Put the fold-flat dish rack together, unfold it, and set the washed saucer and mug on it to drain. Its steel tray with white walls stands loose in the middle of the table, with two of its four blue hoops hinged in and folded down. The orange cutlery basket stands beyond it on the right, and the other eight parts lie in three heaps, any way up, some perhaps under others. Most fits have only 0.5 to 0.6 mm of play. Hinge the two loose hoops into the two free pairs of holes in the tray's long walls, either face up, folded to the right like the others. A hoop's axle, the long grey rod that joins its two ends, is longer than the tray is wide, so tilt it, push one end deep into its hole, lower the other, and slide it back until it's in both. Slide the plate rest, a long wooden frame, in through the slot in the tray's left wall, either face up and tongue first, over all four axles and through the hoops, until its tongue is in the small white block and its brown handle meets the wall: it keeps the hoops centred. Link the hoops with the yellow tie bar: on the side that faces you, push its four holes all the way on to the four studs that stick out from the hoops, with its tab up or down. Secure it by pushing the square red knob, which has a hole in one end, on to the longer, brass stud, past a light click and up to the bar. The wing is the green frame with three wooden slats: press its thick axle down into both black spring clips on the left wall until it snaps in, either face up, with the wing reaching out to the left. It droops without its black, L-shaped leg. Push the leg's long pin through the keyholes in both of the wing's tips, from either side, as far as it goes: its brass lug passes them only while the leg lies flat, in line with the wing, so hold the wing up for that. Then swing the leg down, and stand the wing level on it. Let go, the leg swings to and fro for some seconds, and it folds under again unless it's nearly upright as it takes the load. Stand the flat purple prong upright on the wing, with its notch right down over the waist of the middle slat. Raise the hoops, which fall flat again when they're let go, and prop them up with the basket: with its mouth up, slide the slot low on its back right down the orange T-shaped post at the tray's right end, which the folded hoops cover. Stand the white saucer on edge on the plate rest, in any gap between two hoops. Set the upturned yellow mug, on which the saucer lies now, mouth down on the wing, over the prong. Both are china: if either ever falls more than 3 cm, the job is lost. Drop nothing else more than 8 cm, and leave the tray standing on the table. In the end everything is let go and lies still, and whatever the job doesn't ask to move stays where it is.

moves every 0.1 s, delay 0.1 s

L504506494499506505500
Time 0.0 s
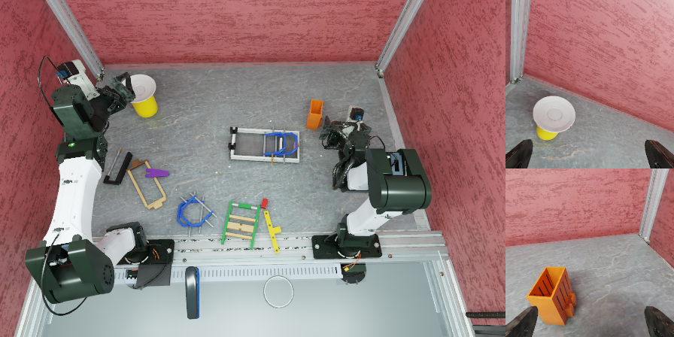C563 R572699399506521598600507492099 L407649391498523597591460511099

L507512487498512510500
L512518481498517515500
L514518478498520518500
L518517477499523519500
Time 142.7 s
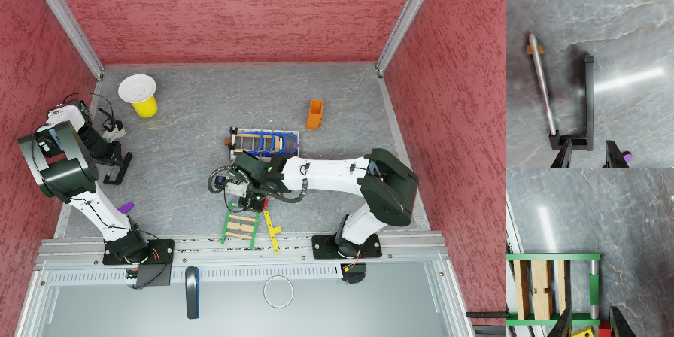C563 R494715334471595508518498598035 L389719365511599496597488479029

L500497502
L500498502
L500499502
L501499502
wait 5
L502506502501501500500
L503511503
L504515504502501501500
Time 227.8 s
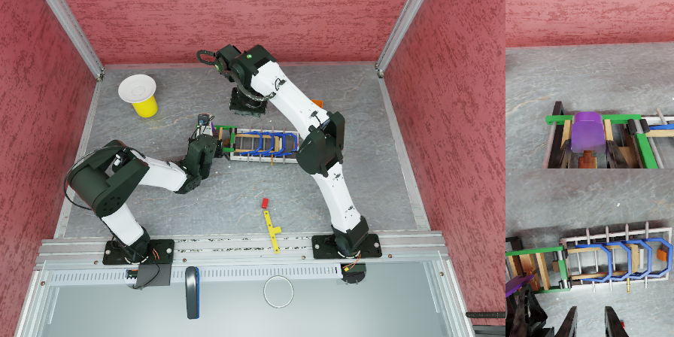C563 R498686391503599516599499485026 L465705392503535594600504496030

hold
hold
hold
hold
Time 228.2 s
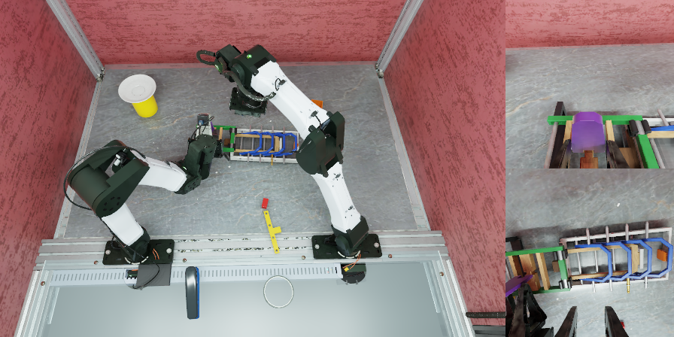C563 R498686391504599516599499485026 L464705392502535594600504497030

hold
L500502500
L501503499
L502503499
L502502499
L502501500
L502501500
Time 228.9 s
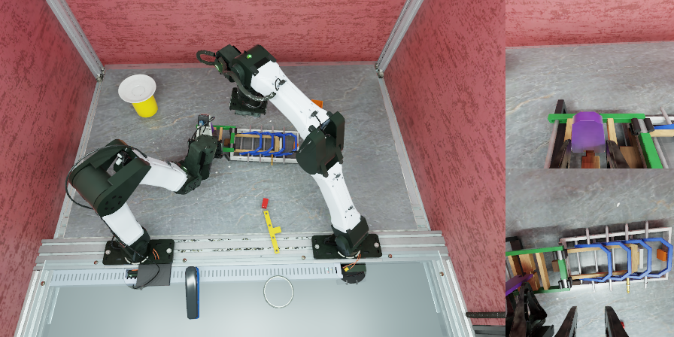C563 R498686391504599516599499485026 L464706392501535594600505497030

L503501500
L503500500
L503499500
L503498500
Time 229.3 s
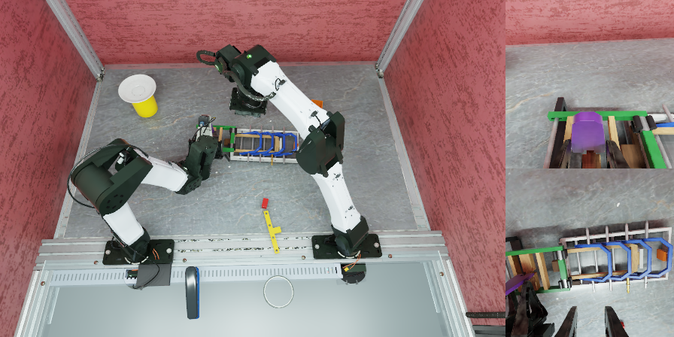C563 R498686391504599516599499485026 L464707392501536593600506497030

L503499500
L503499500
L503499500
L503499500
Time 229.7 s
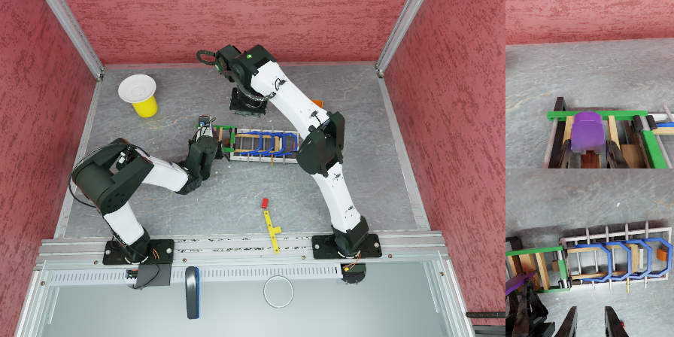C563 R498686391504599516599499485026 L464708392501536593600506497030

L503499500500500499490
L503499500
L503499500
L503499499
L503499499
L503499500
L503499500
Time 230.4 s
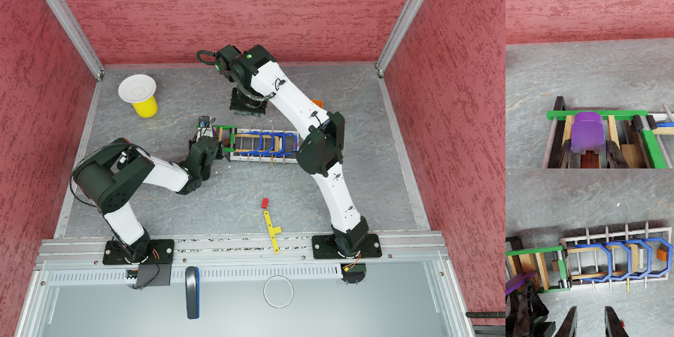C563 R498686391504599516599499485026 L464708392501536593600505497030

L502499500
L502499500
hold
L501498501
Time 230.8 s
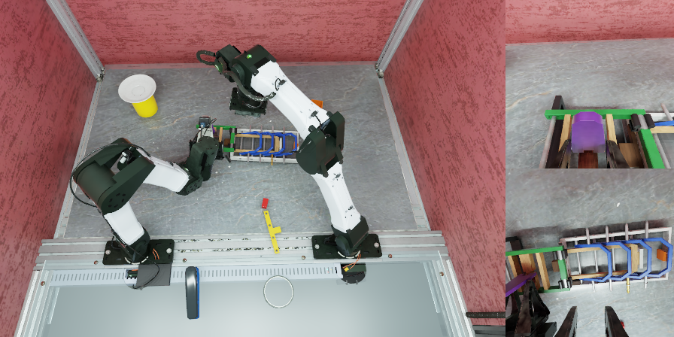C563 R498686391504599516599499485026 L464708392501536593600505497030

L501498501
L501498501
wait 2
L500499501
hold
L499500501
L498501502
L498501502
L498502502
L499503501
L499503501
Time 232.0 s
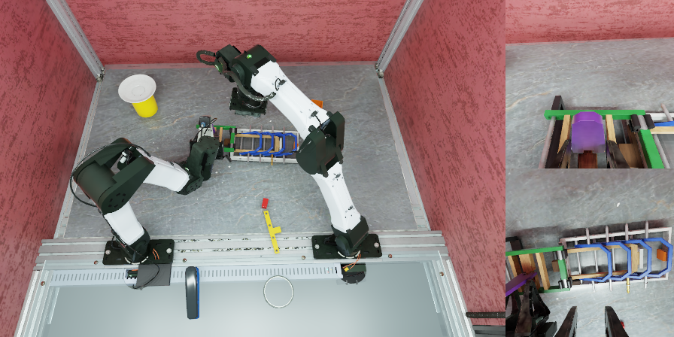C563 R498686391504599516599499485026 L465708392501537593600505497030

L499502501
L499502501
L499503501
L499504501
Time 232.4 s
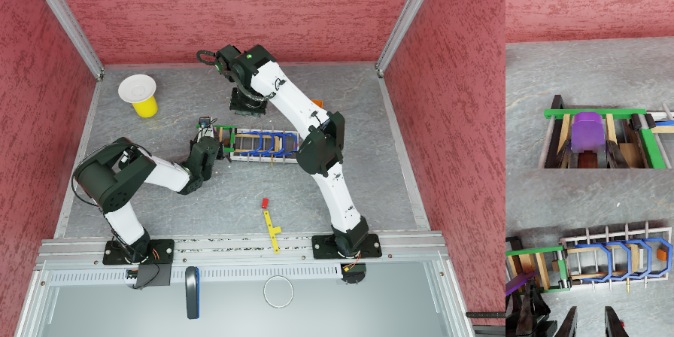C563 R498686391504599516599499485026 L465709392501537593600505497030

L499504500
L499503500
L500503500
L499503500
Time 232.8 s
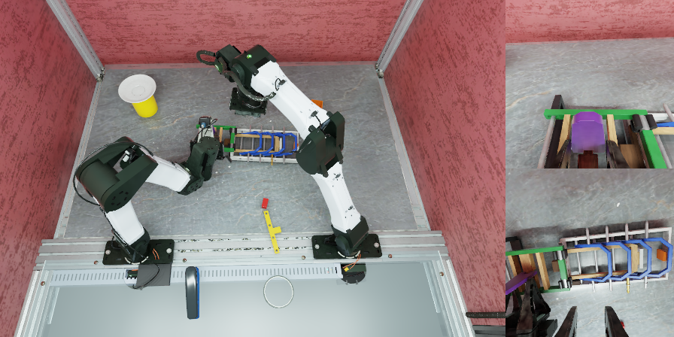C563 R498686391504599516599499485026 L465709392500536593600505498030

L500503499
L500503499
L500503499
L499502499
L499502500
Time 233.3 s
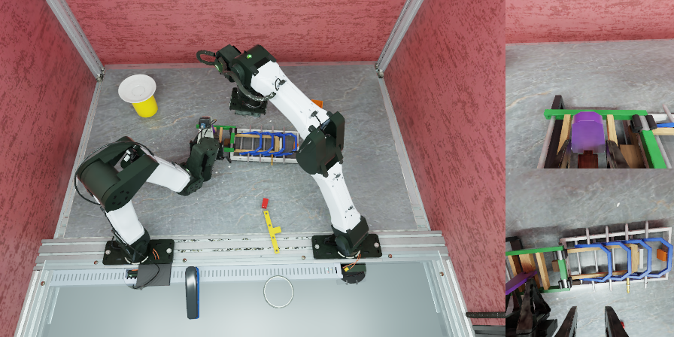C563 R498686391504599516599499485026 L464709392501535594600504498030

L499502500
L500502499
L500502499
L500502499
L500503500500500500509
L500503500
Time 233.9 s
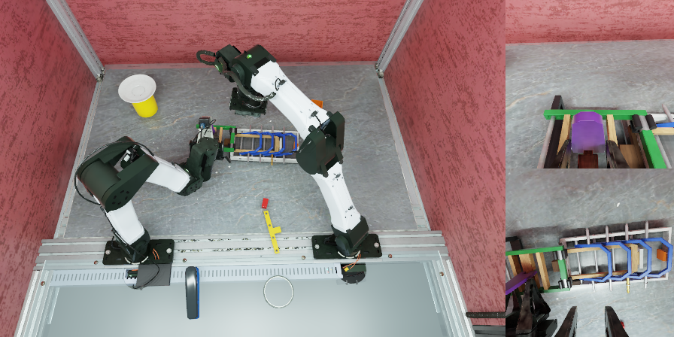C563 R498686391504599516599499485026 L464709392501535594600504497030

L500504500
L500505500
L500506500
L500507500
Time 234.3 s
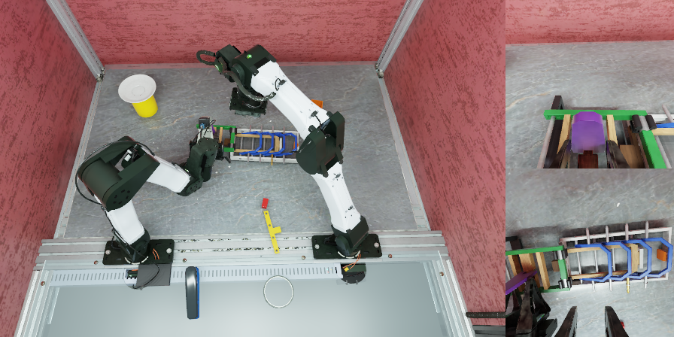C563 R498686391504599516599499485026 L464709392501534594600504497030

L500509499
L500510499
L500511498
L500513497497501502500
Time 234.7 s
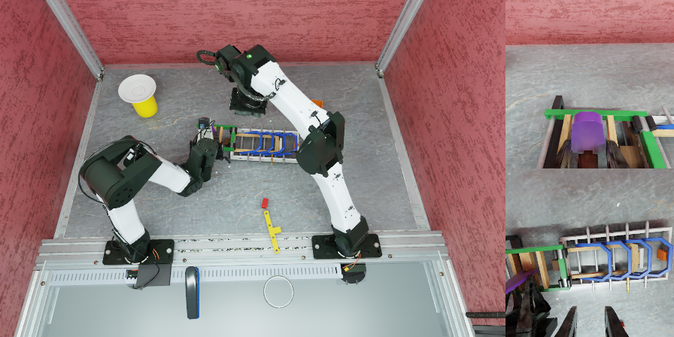C563 R498686391504599516599499485026 L464709393501533595600503498030

L500513497496501502500
L500513497496501503500
L500513497496501503500
L500513497496501503500
L500513497496501503500
L500513497496501503500
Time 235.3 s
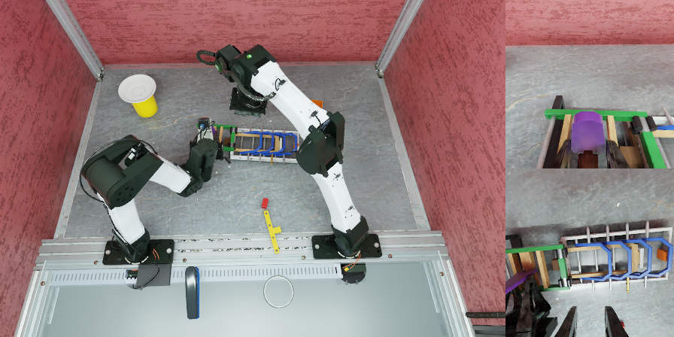C563 R498686391504599516599499485026 L464709393501532595600502498030

L500513497496501503500
L500513497496501503500
L500513497496501503500
L500513496496501503500
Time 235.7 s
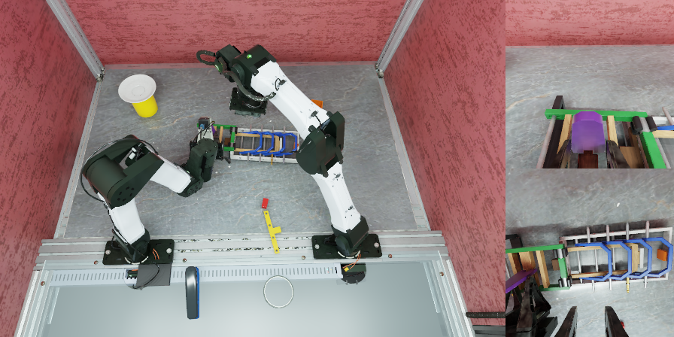C563 R498686391504599516599499485026 L465709393501532595600502498030

L500513496496501503500
L500513496495501503500
L500513496495501503500
L500509497497501502500
L500506498498500501500
L500502499499500500500
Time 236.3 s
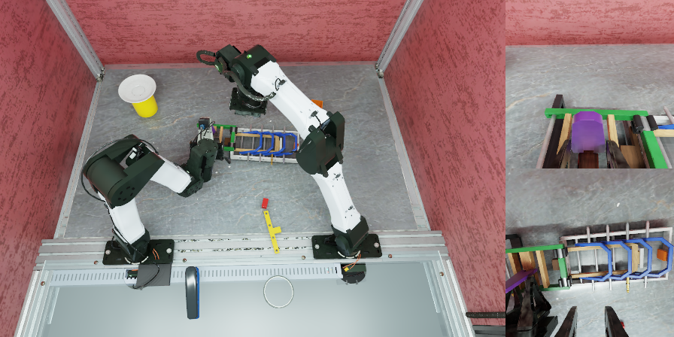C563 R498686391504599516599499485026 L465711393502534594600504497030

L500492501502499499500
L499489502503499498500
L499488502504499498500
L499488502504499498500
L499488502503498498500
L499488502503498497500
L499488502504498497500
L499488502504498498500
L499488502503499498500
L500489502503499497500
L500489502503499497500
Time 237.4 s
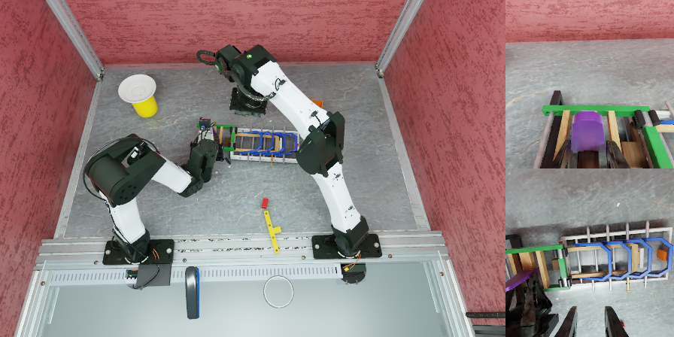C563 R498686391504599516599499485026 L465711393502534594600504497030

L500490501503499498500
L500492501503499498500
L500493501
L500495501
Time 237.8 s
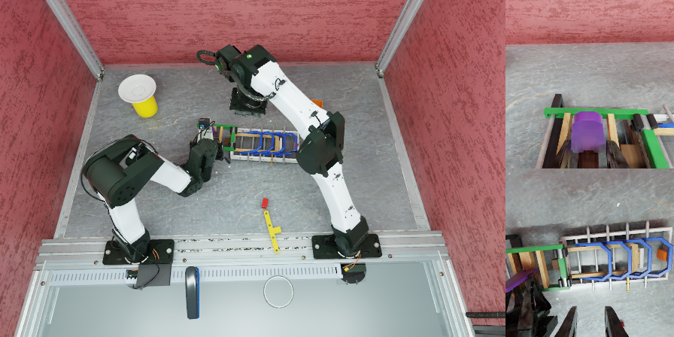C563 R498686391504599516599499485026 L464710393502533594600503497030

L500496501
L500496501
L500496501
L500497501
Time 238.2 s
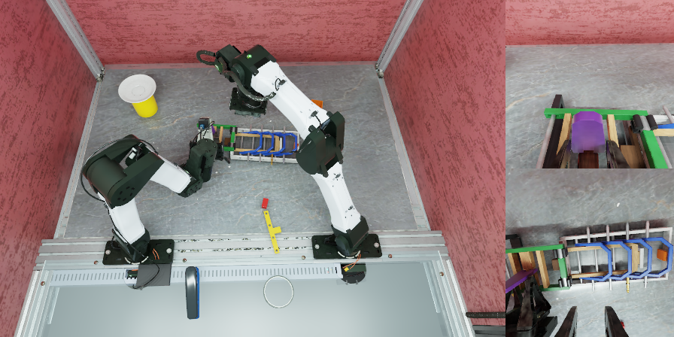C563 R498686391504599516599499485026 L464709393502532595600502497030

L500497501
L500497501
L500497501
L500497501
L500497501
L500498501
hold
